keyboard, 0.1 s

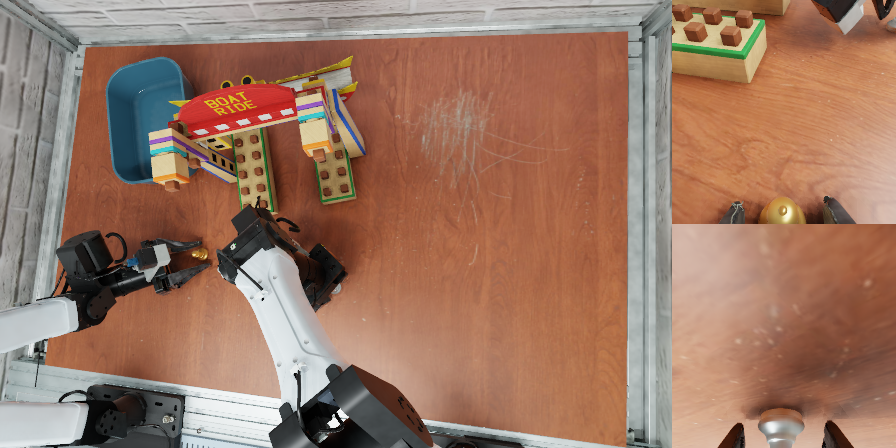R -119 677 -48, 27 93 -24, 66 0 75, 43. L -388 684 10, 85 41 34, 38 -1 -93, 41. Camera 696, -16 98 10, 99 17 0

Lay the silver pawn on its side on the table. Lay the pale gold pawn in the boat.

R> a2 r8 w4 i1 j1 L> r1
